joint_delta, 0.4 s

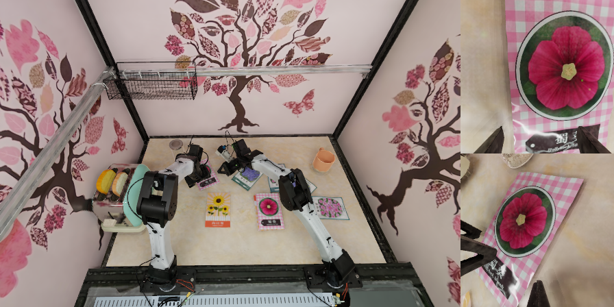R joints 33 155 134 -32 -37 -2, 479 123 24, 8 77 -64, 76 -45 -46, 0. L joints -11 115 79 -36 1 -38, 429 222 25, 30 -6 -95, 42 -89 19, 69. Camera -129 73 881, 65 -1 -76, -2 -100 -1

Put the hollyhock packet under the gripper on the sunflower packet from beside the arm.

R501499494502505502500 L500500499495498499499
